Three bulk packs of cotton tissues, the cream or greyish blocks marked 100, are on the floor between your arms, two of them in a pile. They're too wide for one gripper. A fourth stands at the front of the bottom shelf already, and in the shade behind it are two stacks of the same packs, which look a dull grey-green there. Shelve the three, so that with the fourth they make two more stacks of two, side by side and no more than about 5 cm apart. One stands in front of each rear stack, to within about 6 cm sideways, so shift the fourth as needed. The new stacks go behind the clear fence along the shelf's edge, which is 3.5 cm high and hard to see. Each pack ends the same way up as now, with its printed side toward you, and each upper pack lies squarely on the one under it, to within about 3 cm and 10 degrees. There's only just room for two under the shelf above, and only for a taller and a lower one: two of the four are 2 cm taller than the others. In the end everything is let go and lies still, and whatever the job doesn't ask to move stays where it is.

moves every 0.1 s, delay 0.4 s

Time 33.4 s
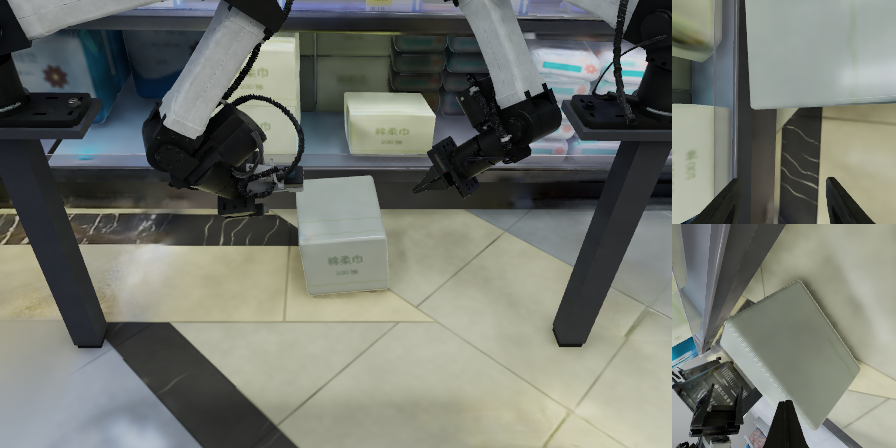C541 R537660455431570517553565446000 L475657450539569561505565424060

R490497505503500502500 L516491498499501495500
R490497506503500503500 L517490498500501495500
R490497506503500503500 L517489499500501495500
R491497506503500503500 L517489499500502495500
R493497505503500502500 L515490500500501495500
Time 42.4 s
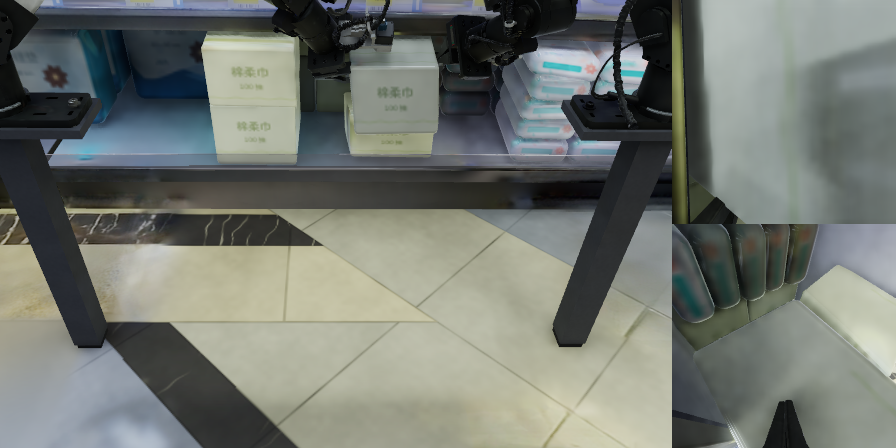C541 R549616496452559565512578438000 L510617495541572556497562422059

R461485497504485512500 L554460501507513480500
R461485497504485512500 L554460501507513480500
R461485497504485512500 L554460501507513480500
R467489496503486511500 L547459504507511481500
R474493494502487509500 L539458506508509482500
R486501490500490506500 L524464506507506486500
R499509486498494502500 L509471507507503490500
R507513477500496496500 L501476498508499491500
R515518469501498489500 L493481490509495493500
R517522453503498481500 L491495470509493495500
R516524445506497474500 L492510453509492496500
R513525434506494468500 L492526438509493498500
R513525432506492464500 L492535433510494500500
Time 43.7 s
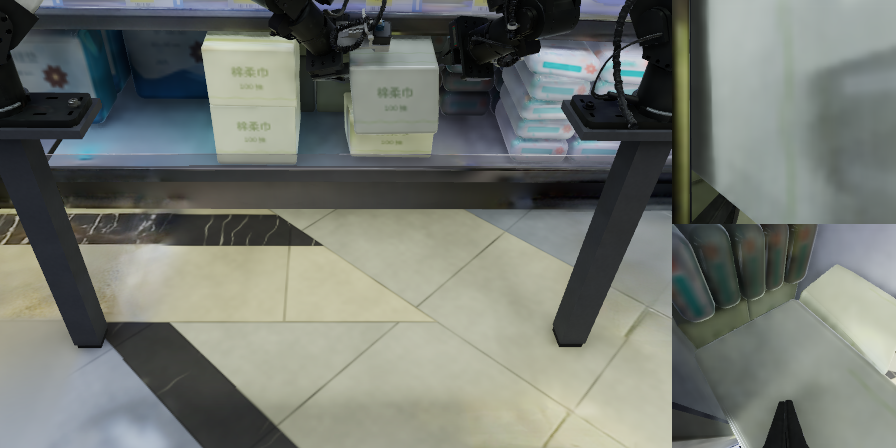C541 R550617493452559565513578439000 L508617493544569558500565424059

R502519447506493469500 L500534448509495500500
R494514464505494475500 L506530463507496501500
R493512491503497481500 L509516496505496502500
R491507512502498487500 L511507521504496503500
R494501533502500493500 L506503542503496503500
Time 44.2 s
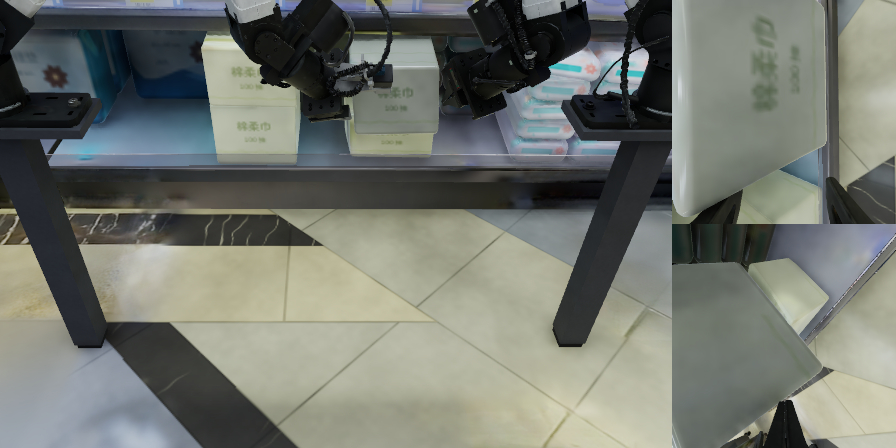C541 R547623467463569562546572448000 L509627466545564563498570429059

R499501539501499494500 L494509550502497506500
R506505539499499494500 L485516550501498508500
R505507536497497495500 L484518547500499508500
R504506530498497496500 L486515539500499507500
R504505524498497496500 L489512531500499506500
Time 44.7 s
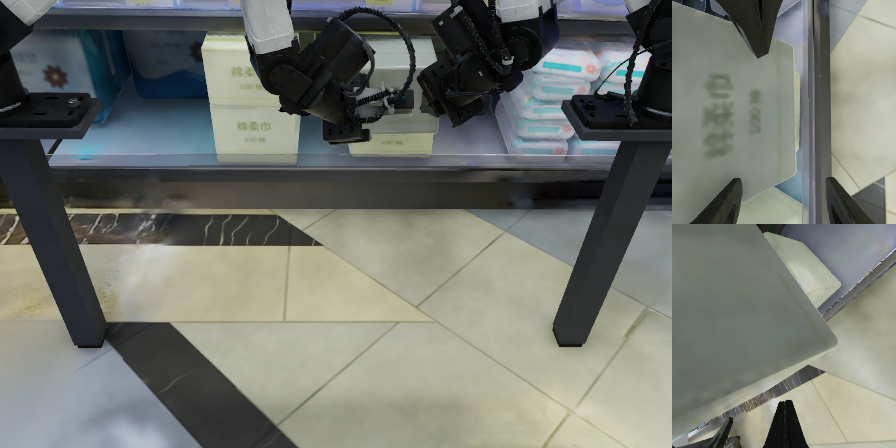C541 R540623472467568565553571453000 L517627468547559565502574432059

R504508504500494496500 L490507511499499504500
R505511490501491497500 L489502494499498502500
R511520482505484496500 L485499478497498501500
R519530478507477495500 L481494466495497499500
R527547489509473492500 L481489462494497497500
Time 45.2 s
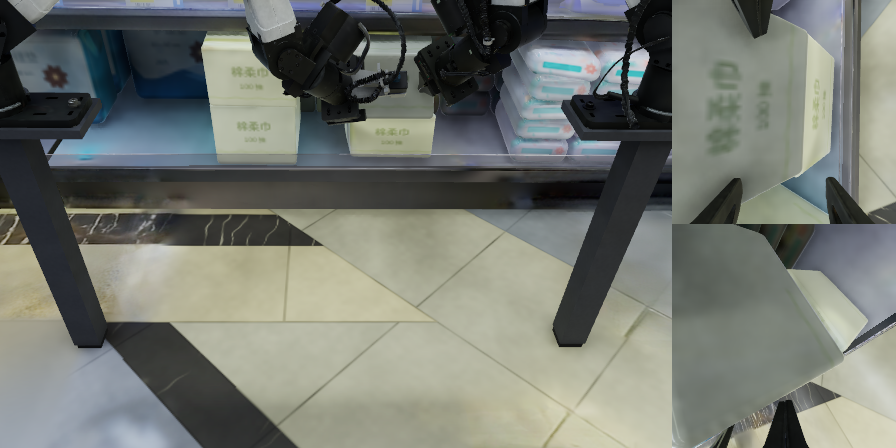C541 R541622484468567566552571453000 L516627482545559568503574433059

R528550504512470492500 L483485464493496495500
R519552520510472494500 L481487472493495496500
R511552529508473495500 L479493477493495498500
R499544538508476496500 L480496480493496499500
R496544538506479496500 L482497480493497499500
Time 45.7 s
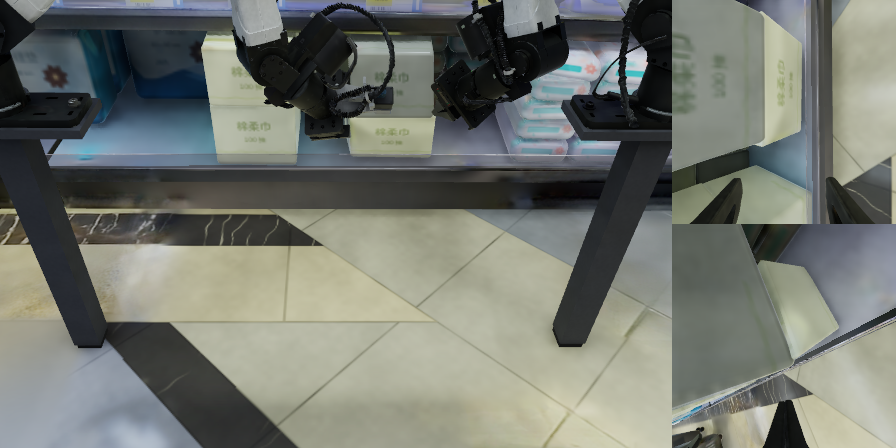C541 R552637480461569561565568466000 L508630468543566562500568427059

R491542527502483497500 L485497483494498499500
R488541517499486498500 L487497485495499500500
R478535501492494503500 L492496489497499500500
R470530492486501508500 L495495493
R464524485480509516500 L497494496
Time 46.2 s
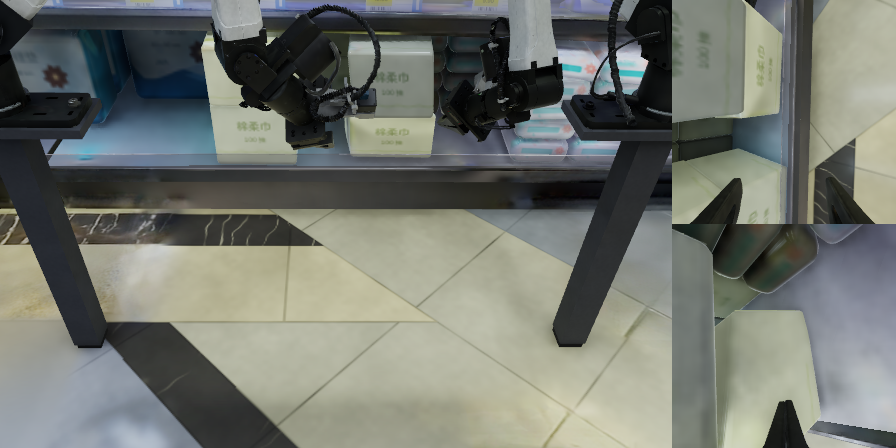C541 R553650504450558565570571491000 L500630460541571558503562422059

R453520482477513522500 L497494498
R450519479475514524500 L496495499
R453518479475514524500 L497495499
R467519483478512519500 L497495499
R479520486482510514500 L498495499
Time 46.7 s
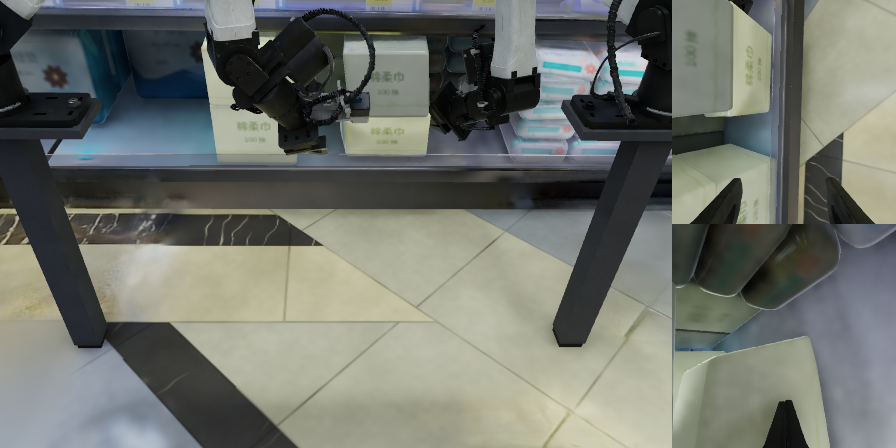C541 R544654510448556564561577482000 L499631457541572556504560420059

R493510497491507508500 L496503498499501502500
R500499506499505504500 L493512496498501505500
R501498505 L493514496498501505500
R500499504 L493513496498501505500
R499499504 L493512497499501505500
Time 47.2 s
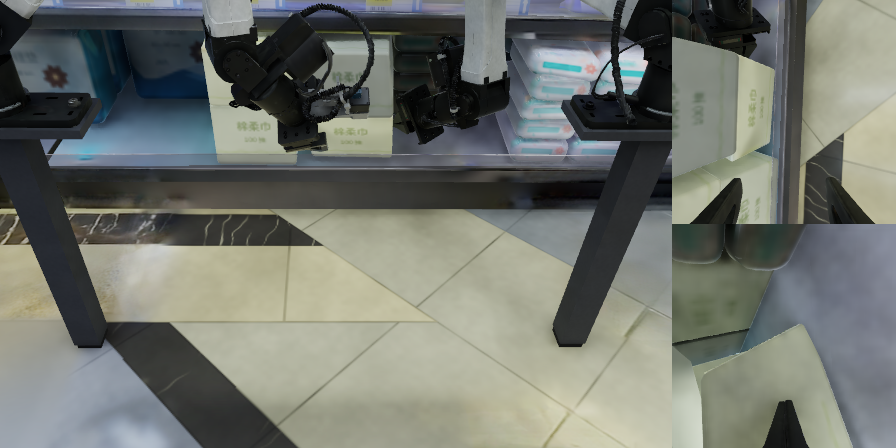C541 R531654509444555562538583460000 L499629457542571556505560420059

R499499504 L494512497499501505500
R499499503 L494512497499501504500
R499499503 L494512497499501504500
R499499502 L494511498499501504500
L495511498499501504500
L496510498499501503500
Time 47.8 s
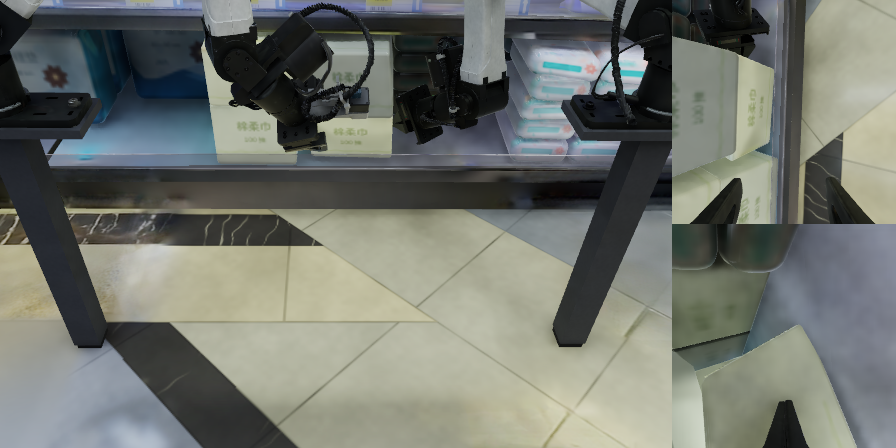C541 R532654509445555563537583459000 L498629457541572556504560420059

L498506499
hold
L503498501
L503498501
L503498501
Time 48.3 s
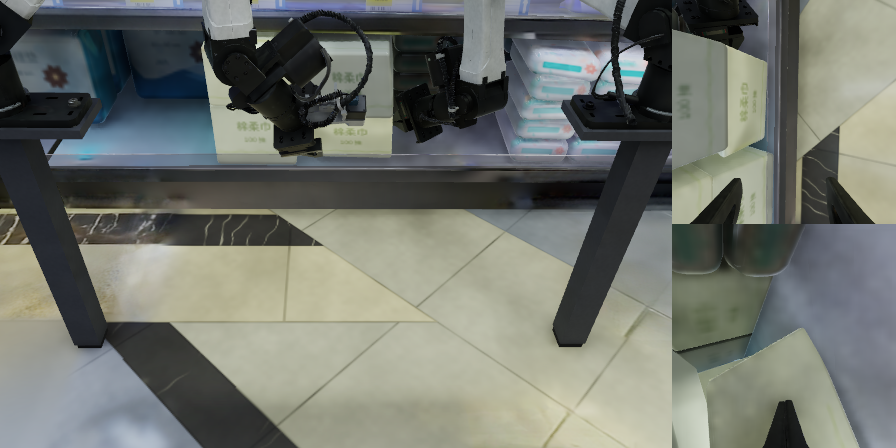C541 R532654510445554564536584459000 L496632456539574555502559419059

L502498501
hold
hold
hold
hold
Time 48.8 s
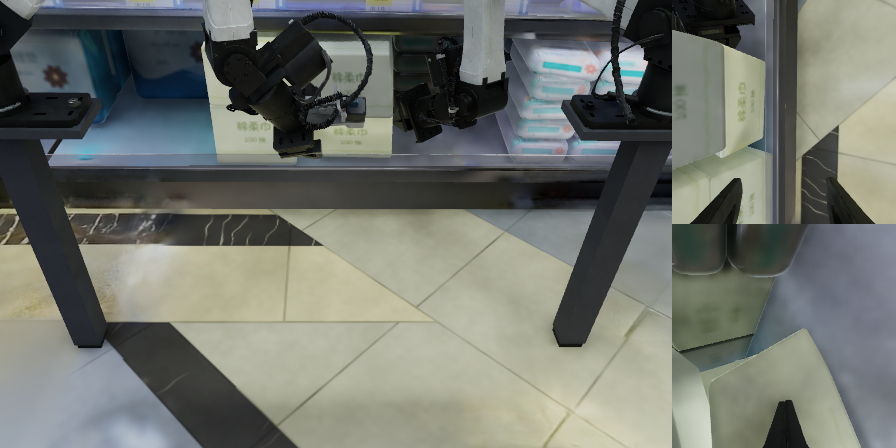C541 R531653510445553564536585460000 L497632456539574555501559419059

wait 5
R503493497502500501500 L505494500500500498500
R505485494504500503500 L509488498500501495500
R508476482504500503500 L508488499500501495500
R510469470503500503500 L508488499501500496500
R510469452498500500514 L507488500501500496500
R505464443497499499506 L507488500501500496500
R501464441496499498513 L507488501501500496506
R503469442495500497508 L507488502501500496506
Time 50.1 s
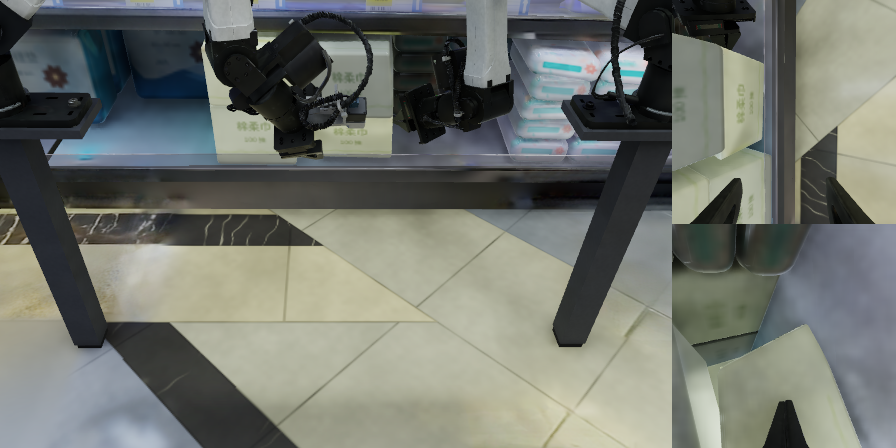C541 R535652504445553565535585461000 L497632455540574554501558419059

R507475448493501494539 L506488502501500496515
R509480452491502492532 L505490501501500496512
R508481460492502492540 L503494500501499497517
R508483464492502491533 L499499499500500499511
R511492469492501490538 L492508500499499503512
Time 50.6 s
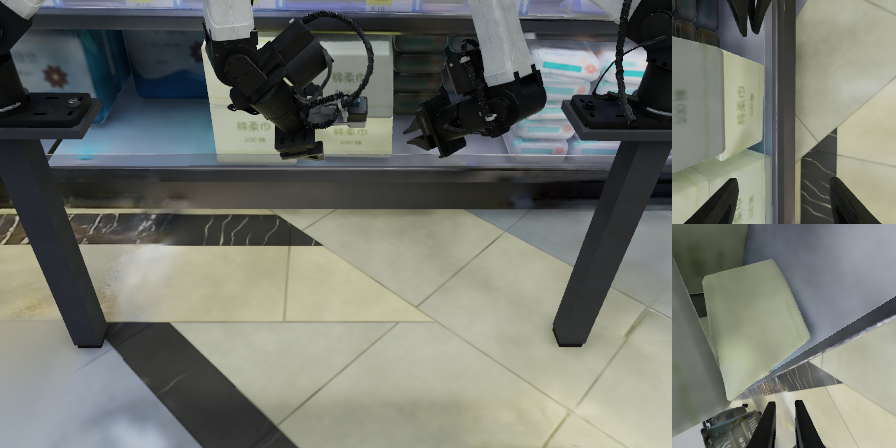C541 R537645476444562555542578454029 L498631455541574554501559419071

R514499473492500489522 L488514501499499506506
R515503482494501491510 L489513502500498505500
R516504488495502491500 L490513502499499505500
R515503492496502492500 L490513501499499505500
R514502493497502493500 L490513501499499505500
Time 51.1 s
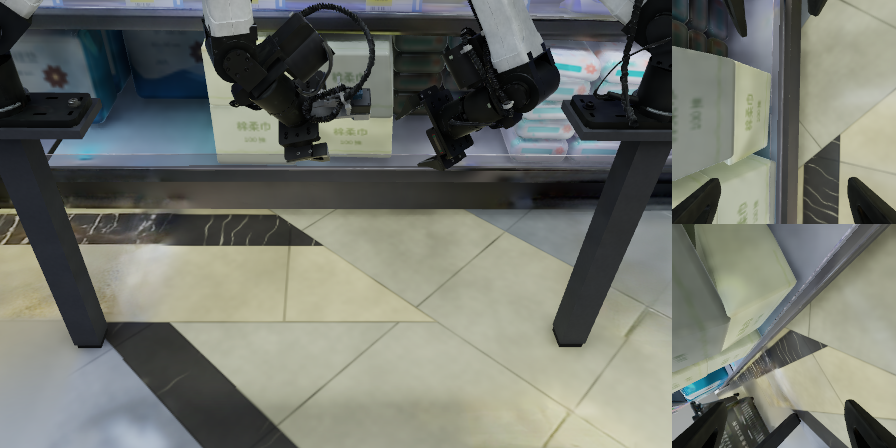C541 R535638463444567549546574451092 L500629456543572554503559420093

R513501493497502493500 L490513501499499505500
R513501493497502493500 L490513501499499505500
R510502495498502494500 L491513501499499505500
R508504496498501496500 L491512500499499505500
R506505497498501497500 L493510500499499504500
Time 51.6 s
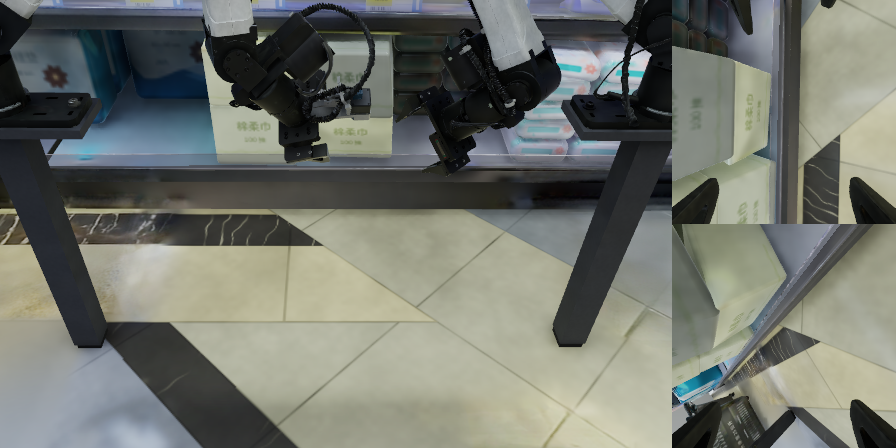C541 R536638462446570547548572449092 L500629456543572554503559420093

R504503497 L497505501
R502502499 L500500502
L502499502
L501498502
L501499502
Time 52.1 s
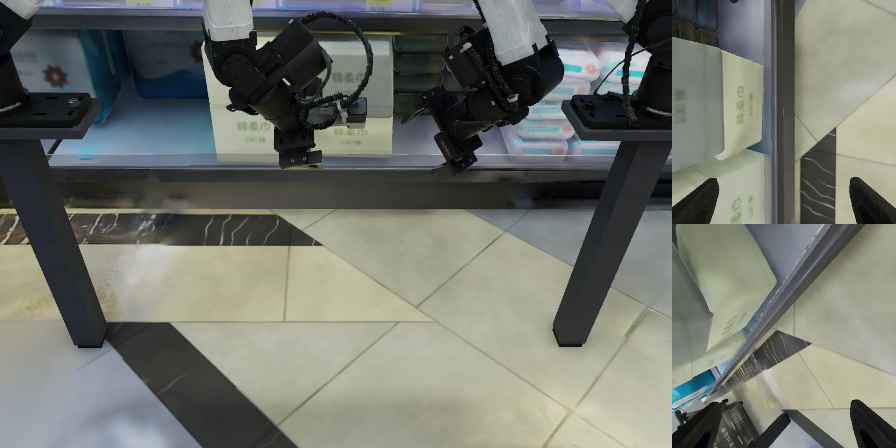C541 R539639460451573547551568447092 L497632455540575553500558419093

hold
hold
hold
hold
hold
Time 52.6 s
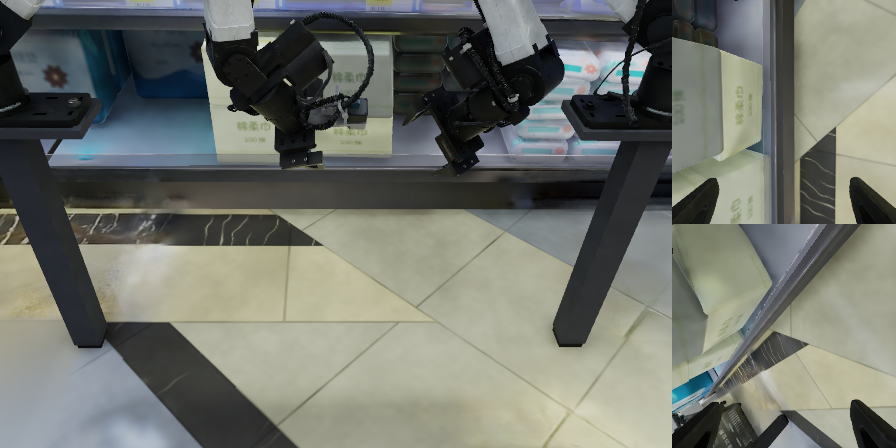C541 R539639460451574547551568447092 L498632455540574553500558419093

hold
hold
hold
hold
hold
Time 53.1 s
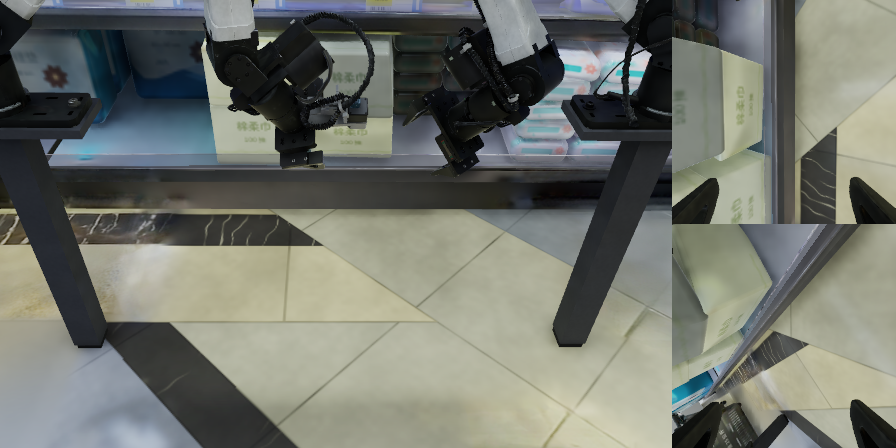C541 R539639460451574547551568447092 L498632455540574554500559419093

hold
hold
hold
hold
hold
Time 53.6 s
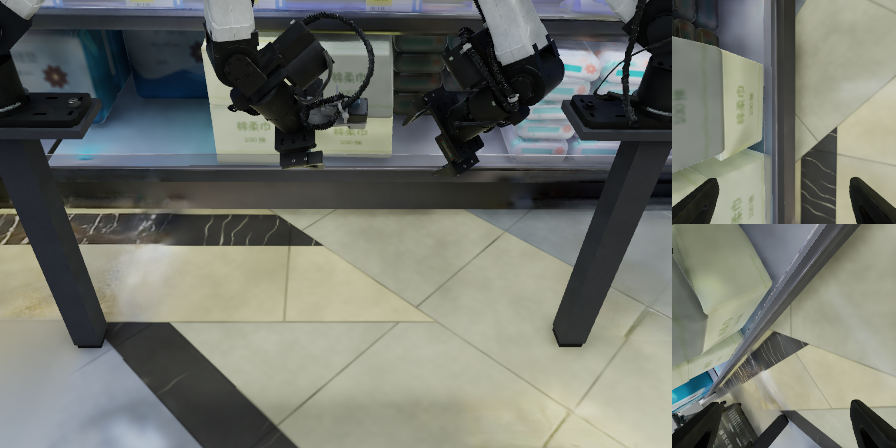C541 R539639460451574547551568447092 L497632455540574554501559419093

done
